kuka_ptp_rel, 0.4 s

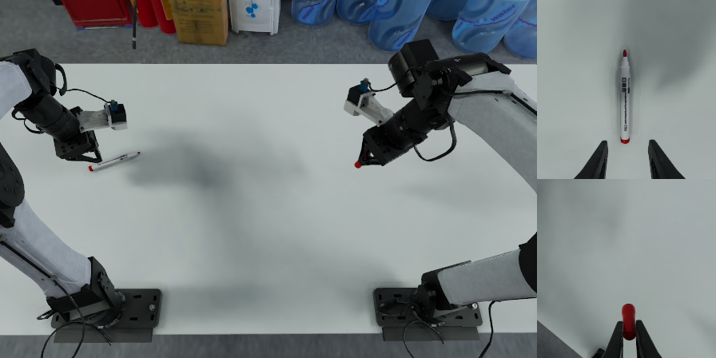R joints 15 85 70 -68 -17 -18, 259 -192 141, 4 32 -95, 56 -79 -25, 13. L joints 17 104 75 -61 8 84, 321 384 65, 5 -13 -99, -92 -39 1, 39. Camera -80 5 715, 46 -1 -89, -1 -100 1

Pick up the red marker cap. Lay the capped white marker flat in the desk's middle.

R: GRIP(0.0)
L: PTP_REL {A1 -0.48, A2 1.86, A3 -2.49, A4 4.48, A5 0.08, A6 -0.44}
L: GRIP(37.1)
